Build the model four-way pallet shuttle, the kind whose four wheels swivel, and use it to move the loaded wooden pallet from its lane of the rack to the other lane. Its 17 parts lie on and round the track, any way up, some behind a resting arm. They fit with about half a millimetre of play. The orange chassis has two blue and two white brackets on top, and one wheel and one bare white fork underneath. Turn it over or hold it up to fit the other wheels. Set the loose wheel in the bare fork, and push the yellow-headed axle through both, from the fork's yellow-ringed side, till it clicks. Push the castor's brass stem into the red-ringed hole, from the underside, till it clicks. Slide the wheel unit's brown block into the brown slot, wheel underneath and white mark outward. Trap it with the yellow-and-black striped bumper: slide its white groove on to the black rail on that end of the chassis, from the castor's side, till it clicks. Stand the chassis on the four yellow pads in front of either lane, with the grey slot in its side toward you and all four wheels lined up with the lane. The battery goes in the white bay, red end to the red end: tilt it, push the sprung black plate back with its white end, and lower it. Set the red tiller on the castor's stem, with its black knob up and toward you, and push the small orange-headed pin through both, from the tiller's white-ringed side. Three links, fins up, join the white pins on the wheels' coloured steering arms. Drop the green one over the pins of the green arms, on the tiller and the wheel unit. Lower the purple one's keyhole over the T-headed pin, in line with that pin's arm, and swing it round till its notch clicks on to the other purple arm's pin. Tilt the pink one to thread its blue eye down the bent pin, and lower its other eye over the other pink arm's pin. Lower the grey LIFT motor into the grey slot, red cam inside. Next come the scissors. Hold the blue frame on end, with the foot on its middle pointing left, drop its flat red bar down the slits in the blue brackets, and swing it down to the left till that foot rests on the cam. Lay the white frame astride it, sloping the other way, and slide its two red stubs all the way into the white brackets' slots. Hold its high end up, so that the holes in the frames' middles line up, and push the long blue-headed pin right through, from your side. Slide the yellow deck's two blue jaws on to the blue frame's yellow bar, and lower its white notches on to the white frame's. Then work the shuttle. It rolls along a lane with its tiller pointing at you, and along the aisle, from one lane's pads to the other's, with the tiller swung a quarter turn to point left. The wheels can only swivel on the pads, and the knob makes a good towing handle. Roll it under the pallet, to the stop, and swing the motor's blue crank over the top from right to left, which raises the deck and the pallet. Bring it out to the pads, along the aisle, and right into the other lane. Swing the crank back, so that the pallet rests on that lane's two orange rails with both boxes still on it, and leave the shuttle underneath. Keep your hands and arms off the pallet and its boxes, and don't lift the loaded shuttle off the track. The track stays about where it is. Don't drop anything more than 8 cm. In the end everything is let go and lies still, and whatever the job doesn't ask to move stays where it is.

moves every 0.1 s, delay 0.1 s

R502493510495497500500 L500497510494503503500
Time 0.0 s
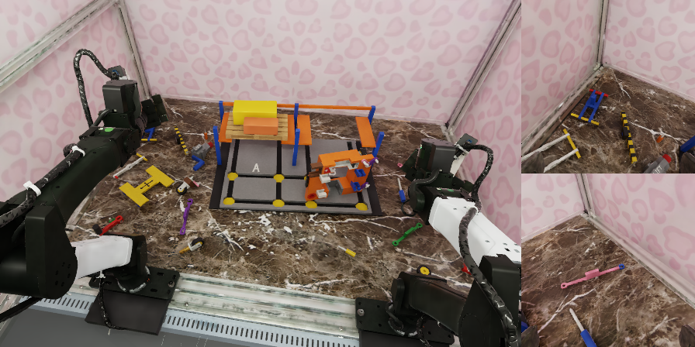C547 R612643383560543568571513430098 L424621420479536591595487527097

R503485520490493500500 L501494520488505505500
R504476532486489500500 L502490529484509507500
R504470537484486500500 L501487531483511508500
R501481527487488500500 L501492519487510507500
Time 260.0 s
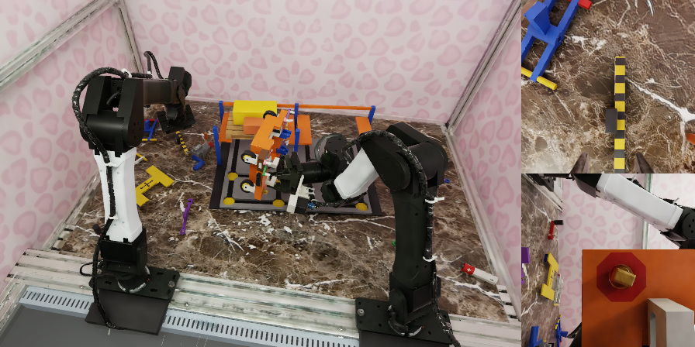C547 R499644381401496484505400496031 L433668454479587545591500542033

L495518510
L496516511
L498510512
L500508512502502500500
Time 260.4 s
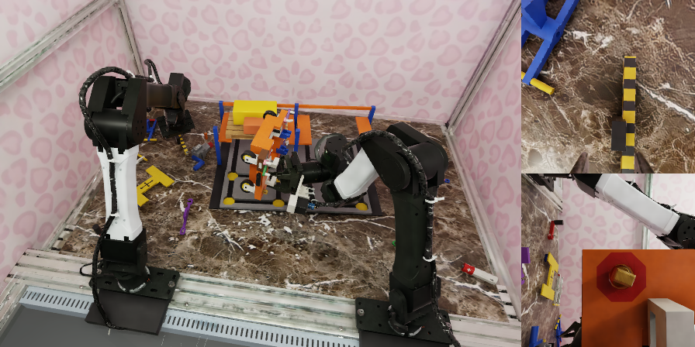C547 R499644381401496484505400496031 L431675456478588542590502543033

L501505511502502500500
L501503511502503500500
L501501511502503500500
L500501511502503500500
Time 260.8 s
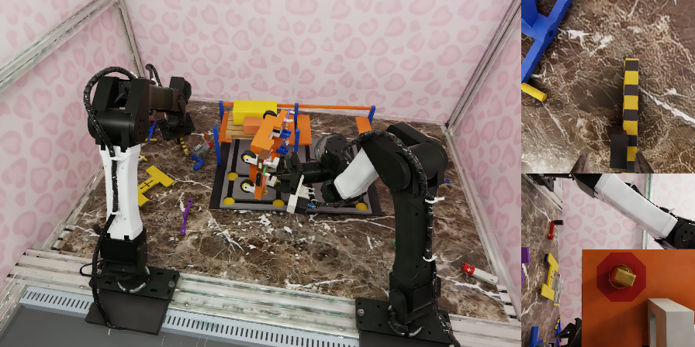C547 R499644381401496484505400496031 L430679457478588542590502543033

L501500510502502500500
L501500511502502499500
L501500512502502499500
L501498511502502499500
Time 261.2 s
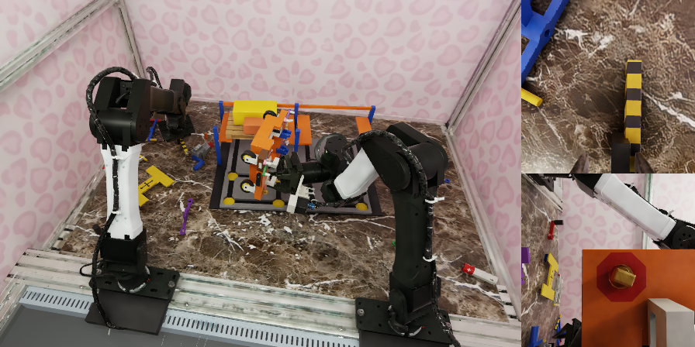C547 R499644381401496484505400496031 L430681458478588542590502543033

L501498509502503499500
L502498506
L503498506
L503498505
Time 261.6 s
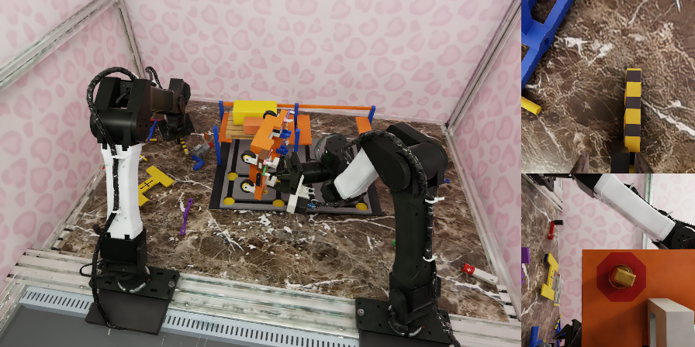C547 R499644381401496484505400496031 L429681459478587544590501544033

L503498505
L503498504
L503498504
L503498503
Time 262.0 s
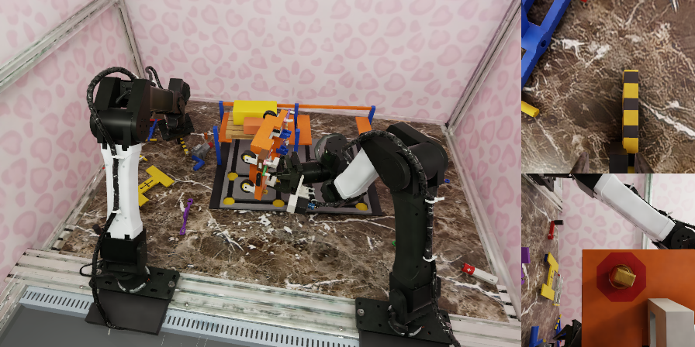C547 R499644381401496484505400496031 L429681460479587544591501542033

L502498502
L501498501
L500498501
L500498501
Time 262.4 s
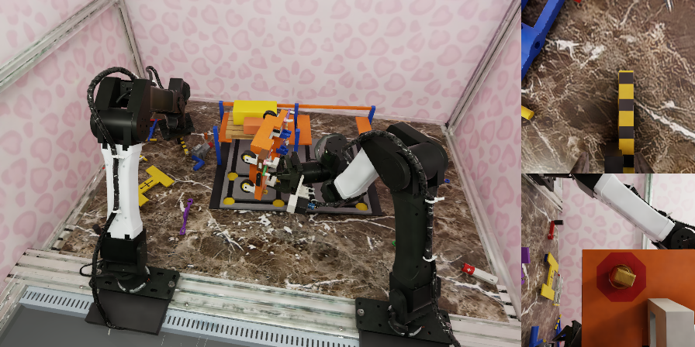C547 R499644381401496484505400496031 L430681460480587544591500541033

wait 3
L500499500500499501467
L500499500500499501467
L500499500500499501487
L500500499500499501490
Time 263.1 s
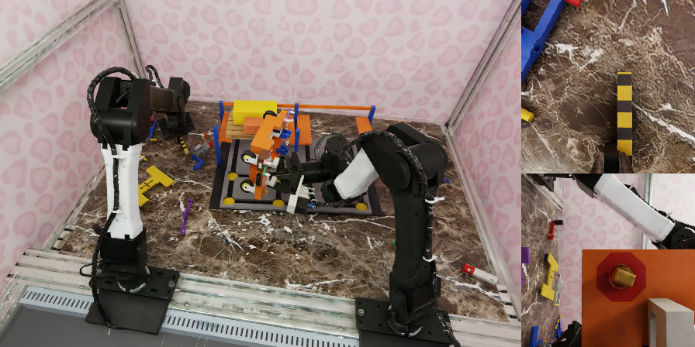C547 R499644381401496484505400496031 L430680461480587545591500541012

L499501499499499501490
L499501499499499501490
L499501499
L499501498
hold
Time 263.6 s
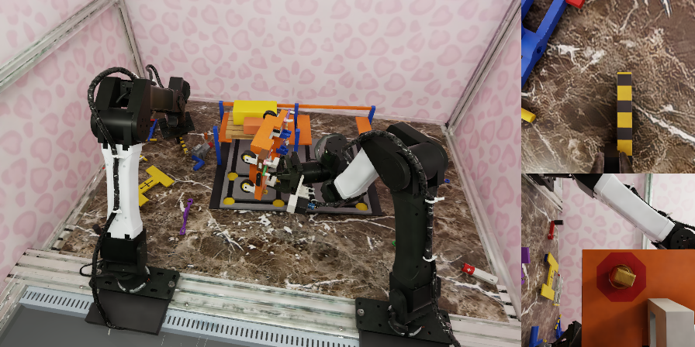C547 R499644381401496484505400496031 L430680461479587544591501541012

hold
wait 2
L500488499
L500476499
L501466493500502499490
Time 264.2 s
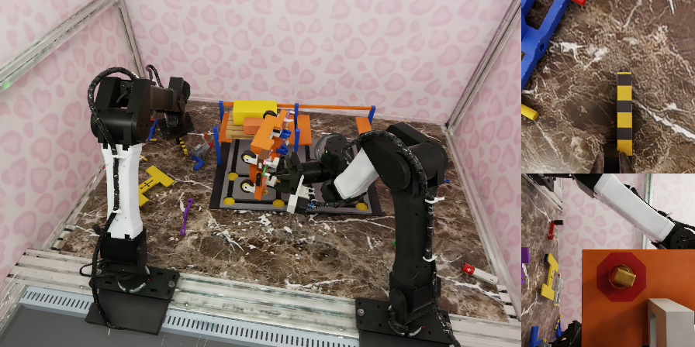C547 R499644381401496484505400496031 L429680460478588543591502542012

L502459487501503497490
L504456478501505496490
L508455473501507494490
L509462467499508493490
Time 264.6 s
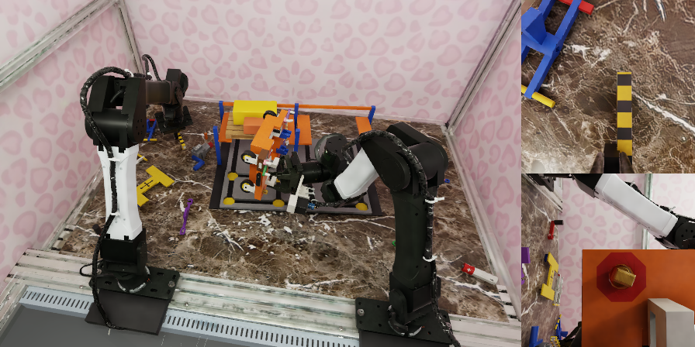C547 R499644381401496484505400496031 L430671458480588543591501541012

L509470464497509492490
L509474462496510492490
L509476461497510492490
L510475460498510492490
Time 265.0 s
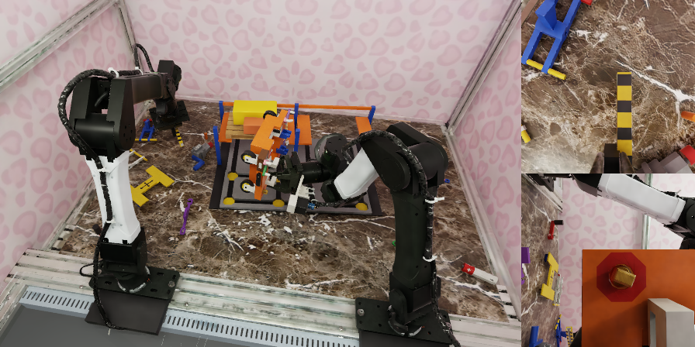C547 R499644381401496484505400496031 L432662449488589543593496536012

L511476459498510492490
L511477459498511492490
L511480459498511492490
L511483458498511492490
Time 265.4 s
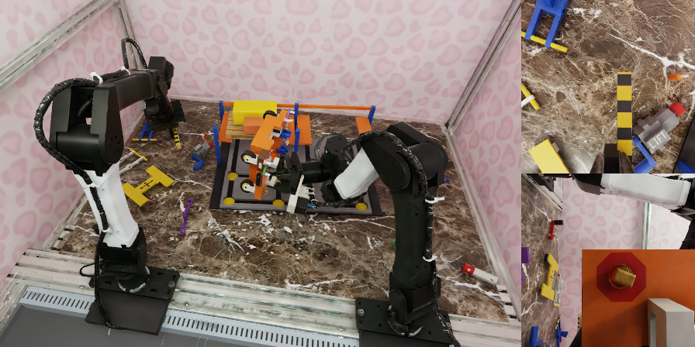C547 R499644381401496484505400496031 L434654438496590542595490530012

L512484457498510492490
L518489458498509489490
L523493460497507487490
L530502463495503483490
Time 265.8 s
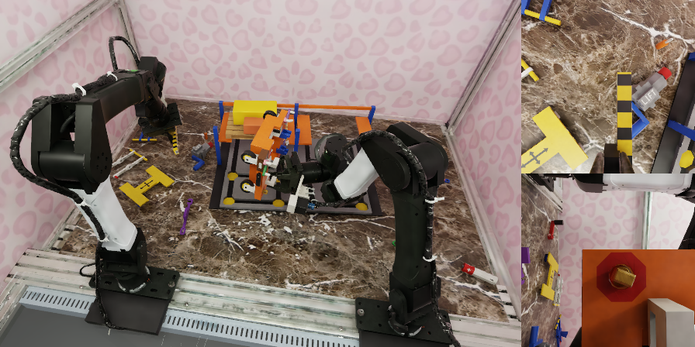C547 R499644381401496484505400496031 L437649427505591541596484524012

L535508467493500480490
L538511467492497478490
L539510468491495477490
L538507467491494477490
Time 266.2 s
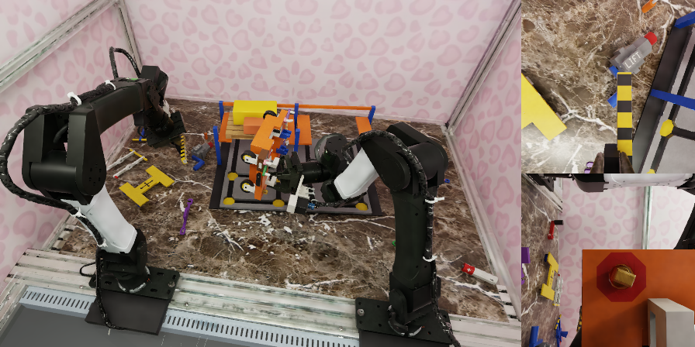C547 R499644381401496484505400496031 L445653418518592535592472527012

L537504468490493477490
L536504467489492477490
L536504467488492477490
L535504465487492478490
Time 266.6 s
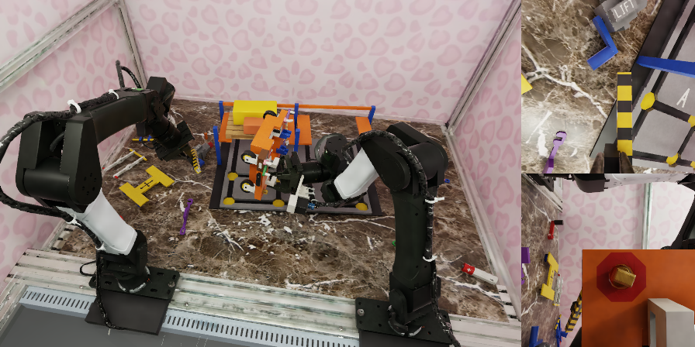C547 R499644381401496484505400496031 L453656409531591527584461538012

L534503465487492478490
L533502464486492478490
L532502463485492478490
L531501462483492479490
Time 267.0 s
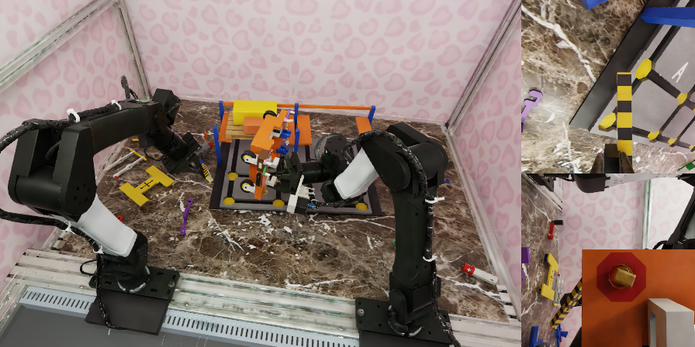C547 R499644381401496484505400496031 L461659399543588518572454552012

L531501461482493479490
L529500459480493480490
L528500458479493480490
L526499456478493481490
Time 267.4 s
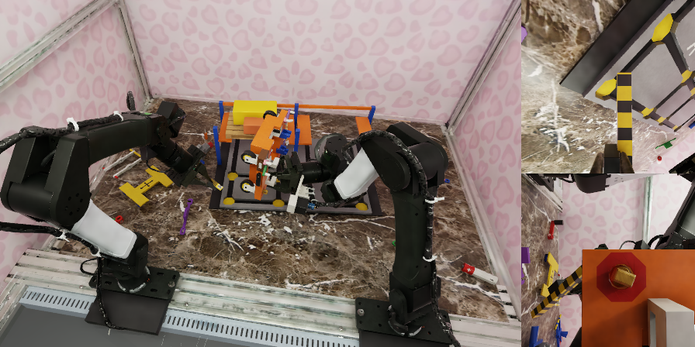C547 R499644381401496484505400496031 L468661389554584508561455565012

L525498455477493481490
L524497454475493482490
L522496454474493482490
L520496453473493483490
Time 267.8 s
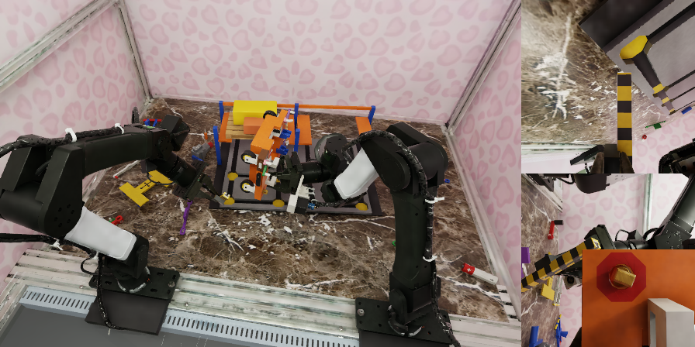C547 R499644381401496484505400496031 L474663377564577496549463578012

L518495452472494484490
L517494452471494485490
L515493452470495486490
L518493459472495487490
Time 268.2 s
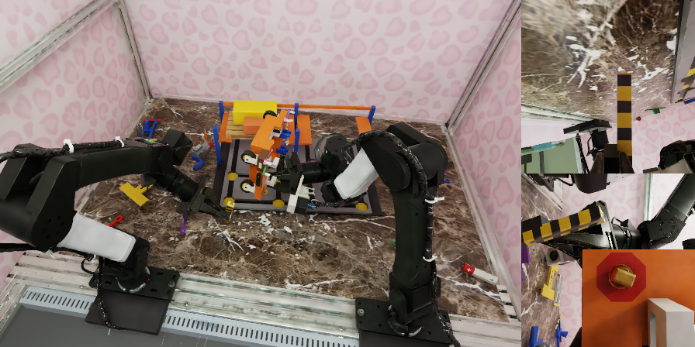C547 R499644381401496484505400496031 L478664365571568485540478589012

L521492466473496488490
L529491482480498490490
L532490494486498492490
L528491499491499493490
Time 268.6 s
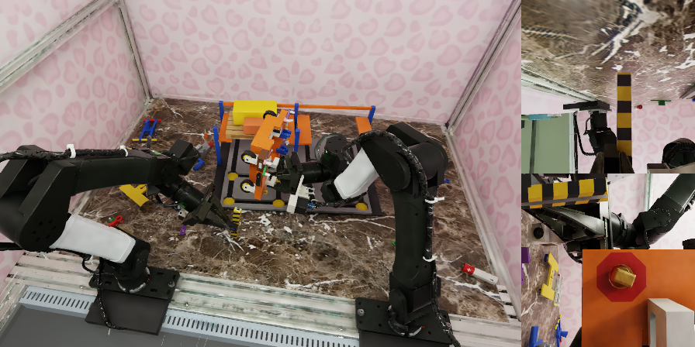C547 R499644381401496484505400496031 L483665358575561475536494593012

L524487505494499492490
L521485508496499493490
L518486507496500493490
L516487504496501494490
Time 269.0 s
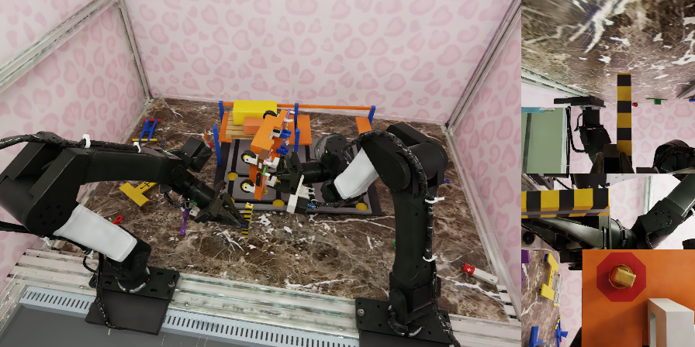C547 R499644381401496484505400496031 L490664361577559475534496594012

L511490500496501494490
L508490499497502495490
L506489499497502495490
L506489501497502495490
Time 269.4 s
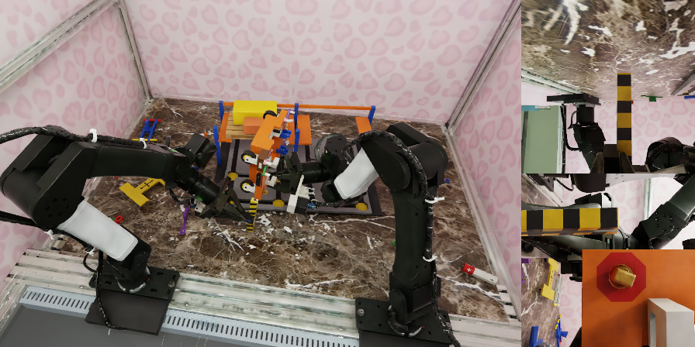C547 R499644381401496484505400496031 L492663363577558475533496594012

L505489501496502495490
L503491500496502496490
L502491497496502496490
L501492494496502496490
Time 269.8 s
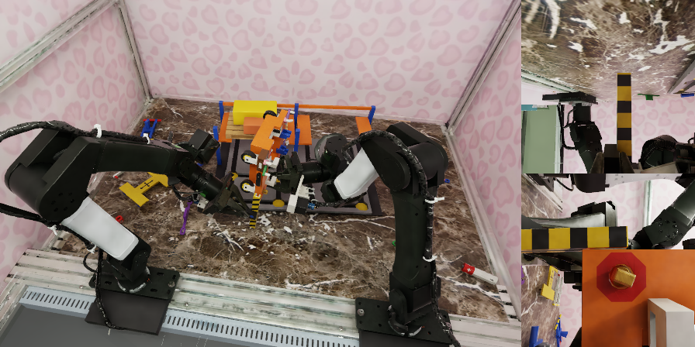C547 R499644381401496484505400496031 L494662365578558475533496594012

L501492494496502495490
L501492494496502495490
L501492494496502495490
L501492494496502495490
L501493494497502496490
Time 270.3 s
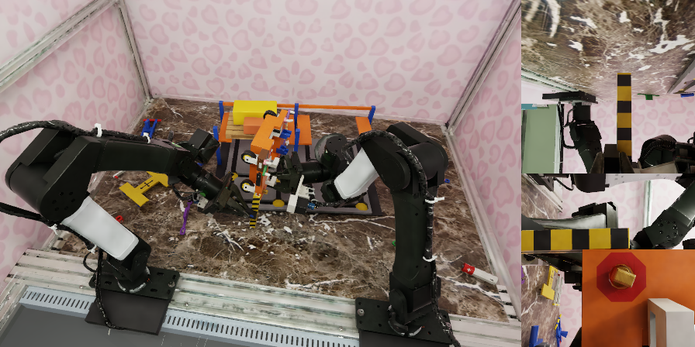C547 R499644381401496484505400496031 L494662365578558475533496594012

L501494494497502496490
L501496495498502498490
L500497497
hold
